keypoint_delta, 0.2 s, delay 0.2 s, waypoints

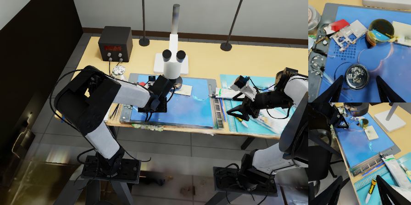R 305 604 454, -62 71 35, 50 0 87, 76. L -5 698 525, 1 82 57, 100 0 0, 73. Camera 722, 0 79 61, 100 0 0

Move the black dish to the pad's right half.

R500501500501500505498499497 L497509503502501500493499500
